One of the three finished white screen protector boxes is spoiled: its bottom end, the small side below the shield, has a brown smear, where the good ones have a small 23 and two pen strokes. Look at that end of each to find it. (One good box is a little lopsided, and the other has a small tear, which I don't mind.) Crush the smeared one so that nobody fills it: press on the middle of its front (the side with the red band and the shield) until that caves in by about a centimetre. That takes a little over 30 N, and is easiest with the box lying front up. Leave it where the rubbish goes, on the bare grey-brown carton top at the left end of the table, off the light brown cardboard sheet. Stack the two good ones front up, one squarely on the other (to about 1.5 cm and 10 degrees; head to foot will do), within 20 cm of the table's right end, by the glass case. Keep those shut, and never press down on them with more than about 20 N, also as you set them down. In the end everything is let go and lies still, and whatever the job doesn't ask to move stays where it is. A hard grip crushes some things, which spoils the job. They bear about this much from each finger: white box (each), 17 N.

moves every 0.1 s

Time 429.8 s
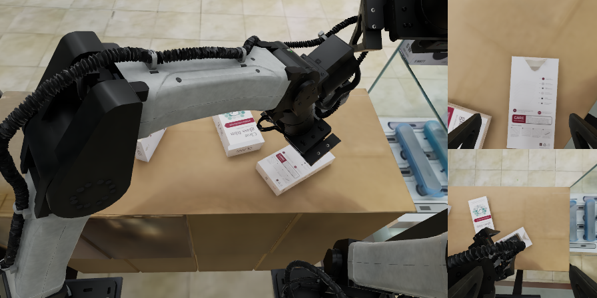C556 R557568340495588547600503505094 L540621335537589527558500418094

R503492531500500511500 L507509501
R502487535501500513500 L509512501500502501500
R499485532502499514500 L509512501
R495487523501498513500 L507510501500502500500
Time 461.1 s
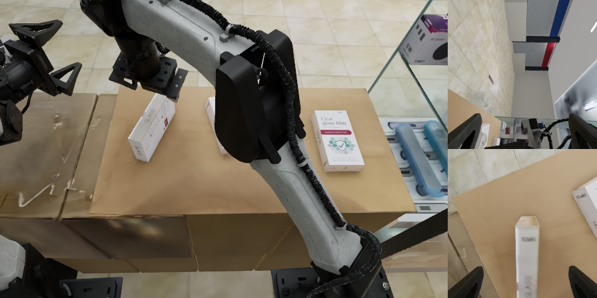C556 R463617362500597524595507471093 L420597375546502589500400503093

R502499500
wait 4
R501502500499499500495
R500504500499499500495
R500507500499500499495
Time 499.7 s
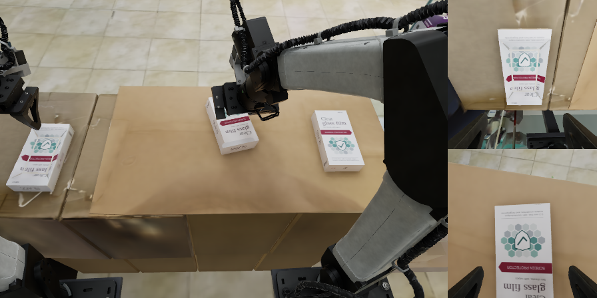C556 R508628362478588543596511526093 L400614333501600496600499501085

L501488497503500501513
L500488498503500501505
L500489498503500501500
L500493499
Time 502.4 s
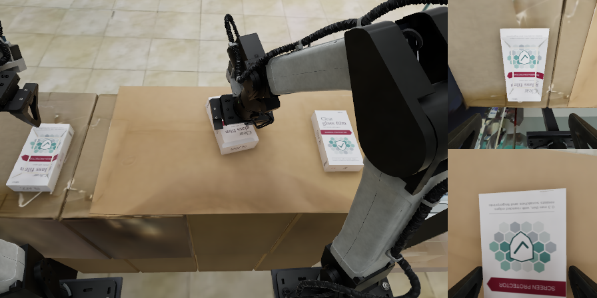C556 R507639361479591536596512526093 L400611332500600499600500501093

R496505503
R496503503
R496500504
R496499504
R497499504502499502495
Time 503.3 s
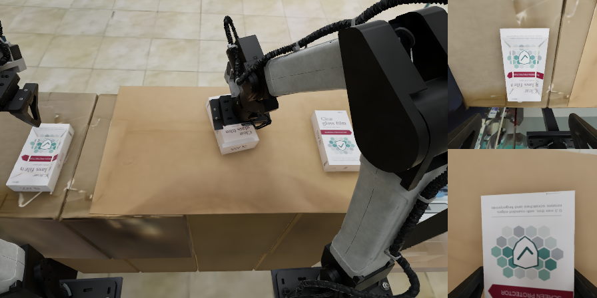C556 R506640362477591536595513527086 L400611332500600499600500501093

R500500500501500500495
hold
hold
R502501499
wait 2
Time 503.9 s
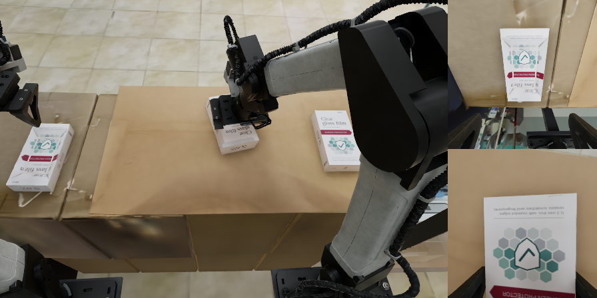C556 R505640362476590536595514527083 L400611332500600499600500501093

hold
hold
hold
hold
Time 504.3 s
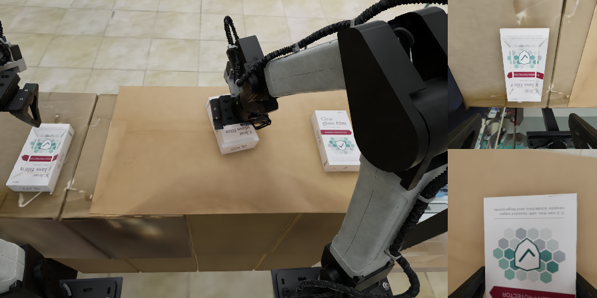C556 R505640362476590536595514527083 L400611332500600499600500501093

R501500498
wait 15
R501494499
R502488500502500500500
R507476501505501500500
R511464503508502501500
R522462506509504501500
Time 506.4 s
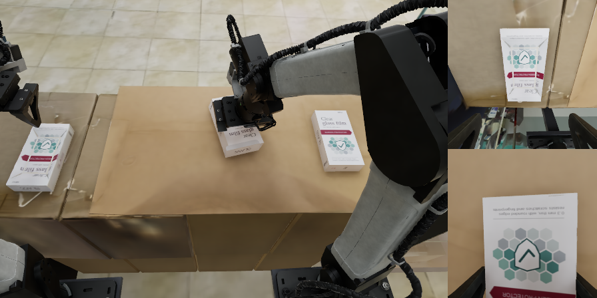C556 R508636359478590536596513527083 L400611332500600499600500501093

R532466507508505502500
R537478506506505501500
R541486504504505500500
R538488502504503501500
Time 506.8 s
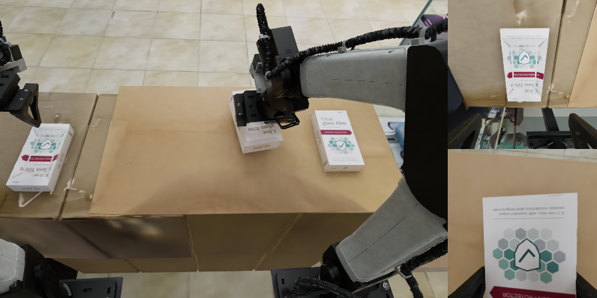C556 R520631357482590540598511519082 L400611332500600499600500501093

R540486502504503501500
R528485505505501502500
R526485506505500502500
R528486506504499503500
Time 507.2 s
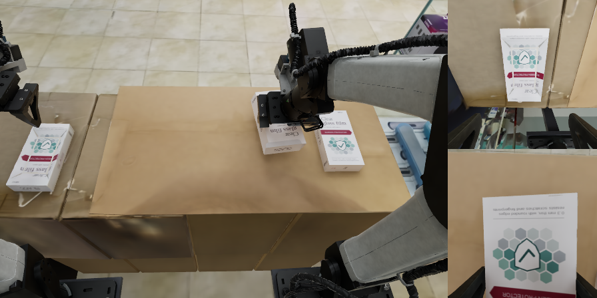C556 R532630356486590541599509513082 L400611332500600499600500501093

R535486504504500503500
R527486506505500503500
R525486505505499503500
R527487505505499503500
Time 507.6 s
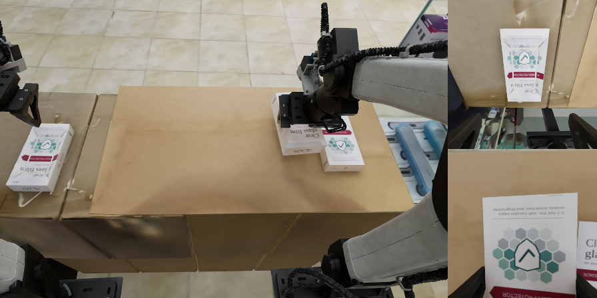C556 R544629354488591541599509508082 L400611332500600499600500501093

R535486504504500503500
R528487505505500503500
R526486504505499503500
R527484504506498503500
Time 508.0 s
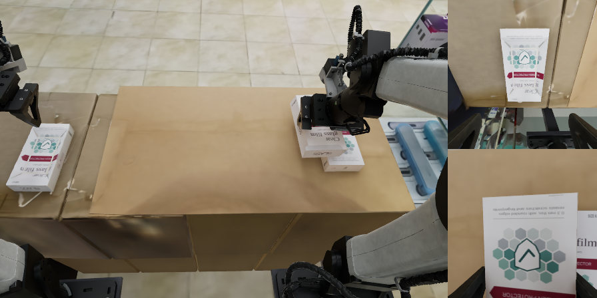C556 R555628352490591539599510503082 L400611332500600499600500501093

R531484503506499502500
R529484505506499502500
R521486506507498502500
R516487508507497502500
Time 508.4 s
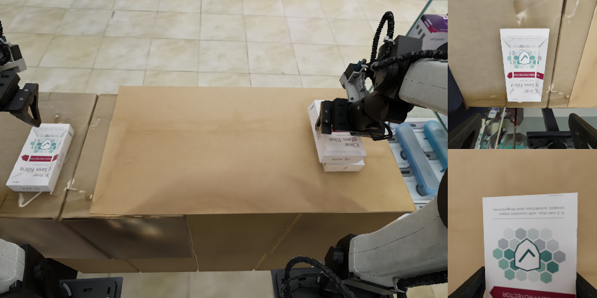C556 R564629348491592538599510499082 L400611332500600499600500501093

R515488510508497501500
R513489510508498501500
R511490511507498502500
R509491511507498502500
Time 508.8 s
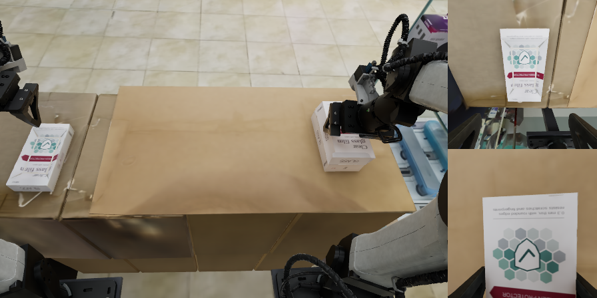C556 R568628348492592539599510498082 L400611332500600499600500501093

R507494511507497502500
R504496512507497502500
R503499512507497502500
R503499513507497502500
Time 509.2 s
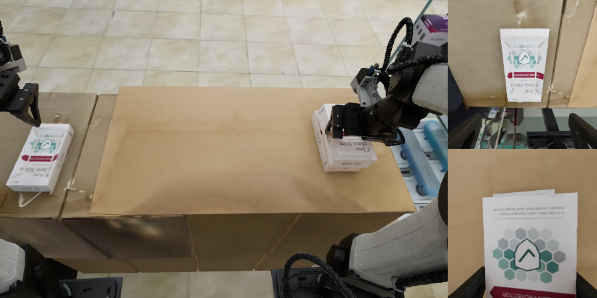C556 R569629346491592538599511498082 L400611332500600499600500501093

R503497515507498501500
R504495517508498501500
R503494517508498501500
R503495517508498501500
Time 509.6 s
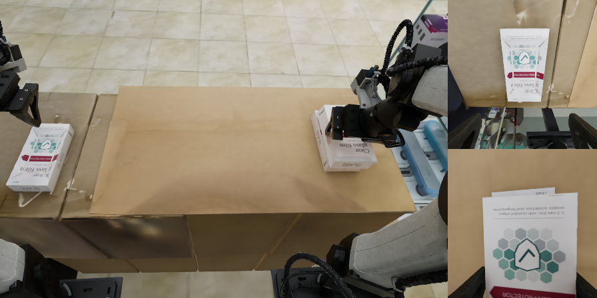C556 R569630346491592539599511498082 L400611332500600499600500501093

R503494517507498501500
R503494517507498501500
R503495515506498501500
R503495513505499501500
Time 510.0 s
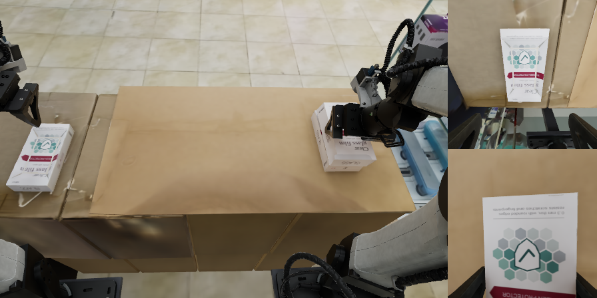C556 R569630348490590541599512500082 L400611332500600499600500501093

R502494510504499500500
R502494507503499500500
R502494506
R502496504
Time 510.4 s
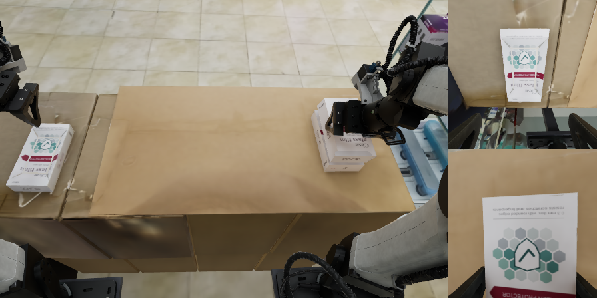C556 R570629350489589544599512501082 L400611332500600499600500501093

R501498501
hold
hold
R500501498
R500501498
hold
R500501498
R500501498
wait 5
R499504499
R499507498498500501500
R499507498
R499509499
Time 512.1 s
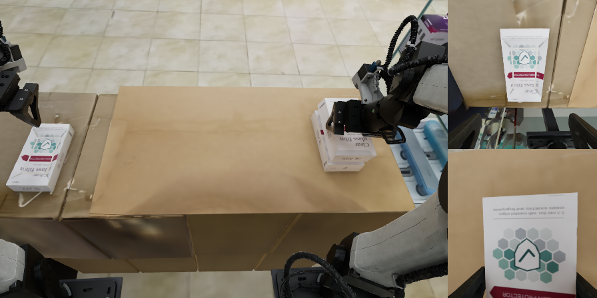C556 R570629350489589544599512501082 L400611332500600499600500501093

R499509499498500501500
R499509499
R498510499498500501500
R499510500498499501500
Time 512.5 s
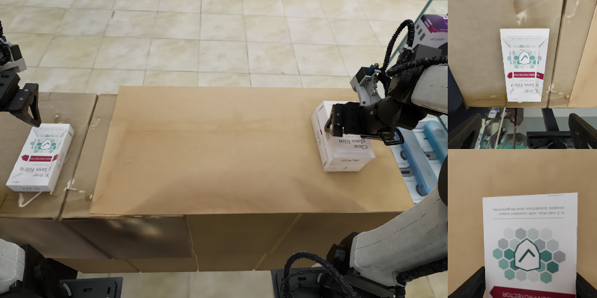C556 R570631350488590541599513501082 L400611332500600499600500501093

R499509500
R499509501
R499508501499499500500
R499510501
R500500500500500500500
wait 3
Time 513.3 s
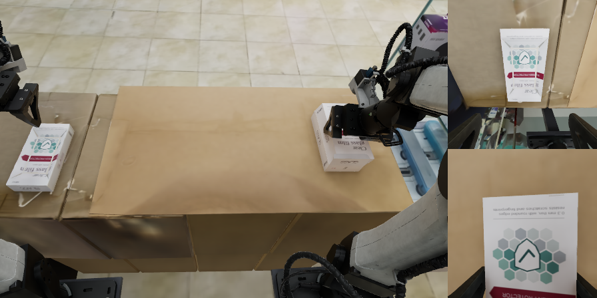C556 R570633350487591540599514501082 L400611332500600499600500501093

R500500500500500500511
R500500500500500500511
R500500500500500500508
hold
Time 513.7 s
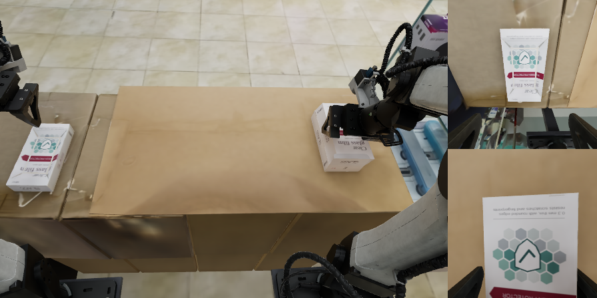C556 R570633350487591540599514501092 L400611332500600499600500501093

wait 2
R500497500501500499500
R501493500
R502485500504502498500
R503476501506502496500
R504465501507503495500
R505458500507504495500
R505453500505504496500
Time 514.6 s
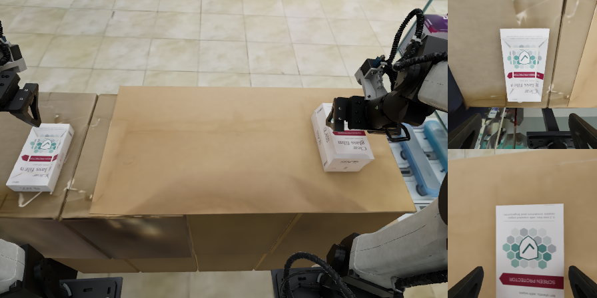C556 R570624351489588546599511502093 L400611332500600499600500501093

R504451499504504497500
R503458497501504498500
R502467494500504499500
R501481492498504499500
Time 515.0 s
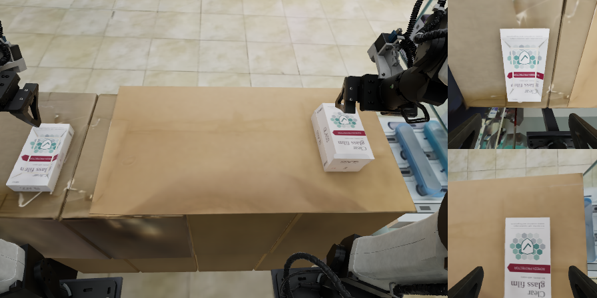C556 R571612352491586550600509502093 L400611332500600499600500501093

R501490492498504500500
R502493494499504499500
R502492496500504499500
R503492498501504498500
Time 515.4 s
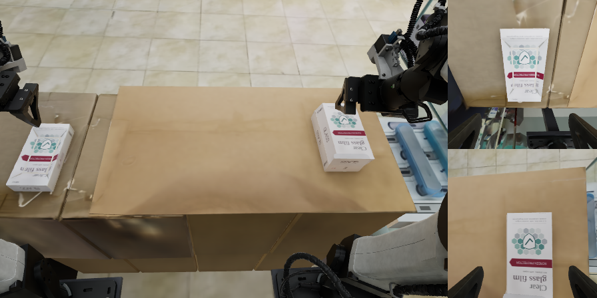C556 R570612350490588547599510501093 L400611332500600499600500501093

R503491499501504498500
R503491500502503498500
R502494500
R501497500
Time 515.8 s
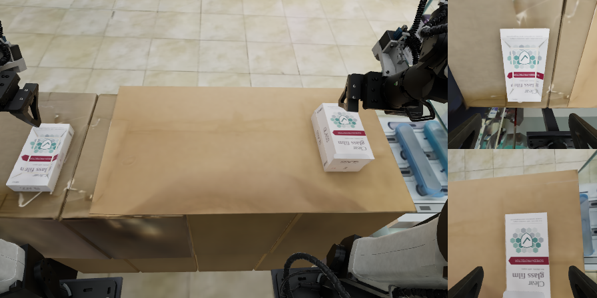C556 R571610350493587549600509499093 L400611332500600499600500501093

hold
hold
hold
hold
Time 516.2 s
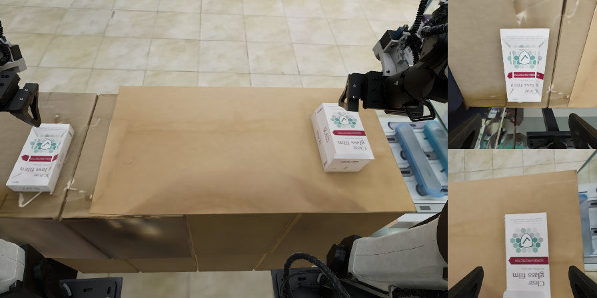C556 R571610350493587549600509498093 L400611332500600499600500501093

hold
hold
hold
hold
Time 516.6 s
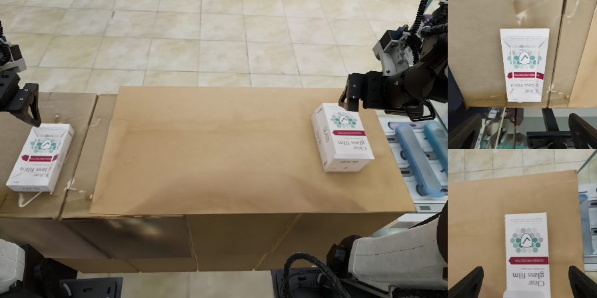C556 R571610350493587549600509498093 L400611332500600499600500501093

hold
hold
hold
hold
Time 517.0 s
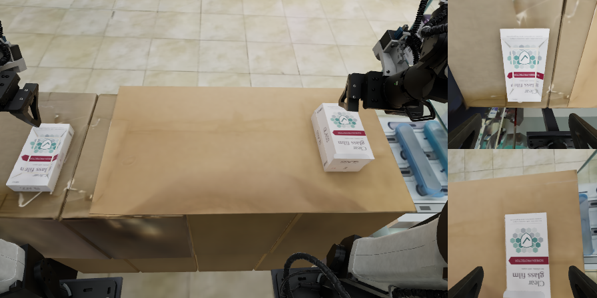C556 R571610350493587549600509498093 L400611332500600499600500501093

hold
hold
hold
hold
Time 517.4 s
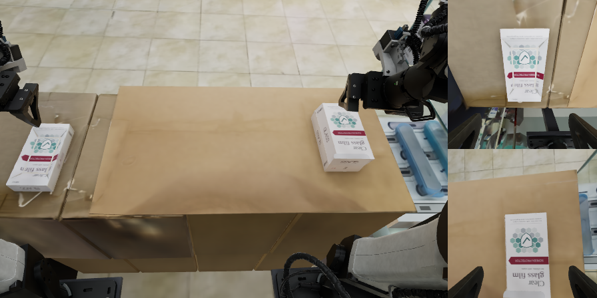C556 R571610350493587549600509498093 L400611332500600499600500501093

done
